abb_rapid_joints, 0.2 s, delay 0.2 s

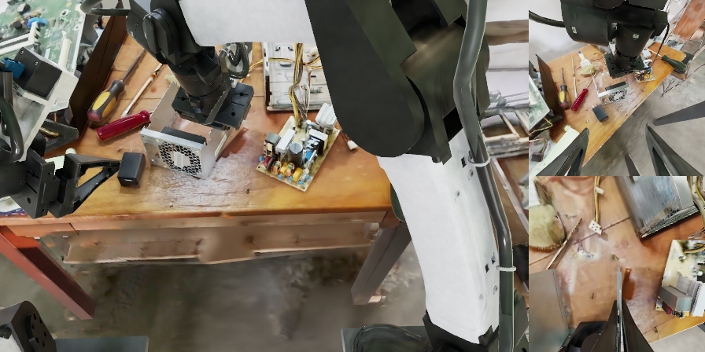R joints 43 125 97 -55 19 65, 365 34 48, 29 -15 -94, -40 -91 2, 3. L joints 21 44 31 -42 49 47, 222 180 164, 62 -57 -54, -67 -74 1, 69. Camera -82 -1 542, 57 -4 -82, -4 -100 2
T_ROB_R: MoveAbsJ [42.7,125.4,96.8,-54.6,18.6,65.1], vmax, fine, tool0;
T_ROB_R: g_MoveTo 3.1;
T_ROB_L: MoveAbsJ [21.2,44.3,30.8,-42.1,49.2,47.2], vmax, fine, tool0;
T_ROB_L: g_MoveTo 69.4;

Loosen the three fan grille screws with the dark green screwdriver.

T_ROB_R: MoveAbsJ [42.8,122.1,106.0,-64.1,18.3,65.0], vmax, fine, tool0;
T_ROB_R: g_MoveTo 0.0;
T_ROB_L: g_MoveTo 68.8;
